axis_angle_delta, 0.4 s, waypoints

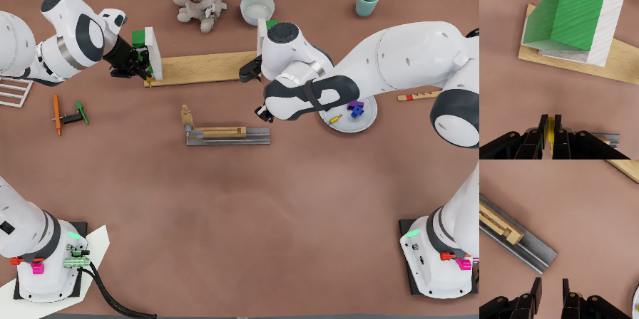R 347 -95 110, 0 1 -100, 64 -77 -1, 28. L 463 277 160, 7 -41 -91, 31 -86 41, 11. Camera -298 -1 1232, 41 1 -91, -1 -100 -1

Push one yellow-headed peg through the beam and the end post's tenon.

right position: 0.0 7.2 -2.9; rotation: -0.01 -0.01 1.00 28.5; gripper: 2.8
left position: -3.8 -7.8 -5.7; rotation: -0.64 -0.27 -0.71 16.3; gripper: 0.0
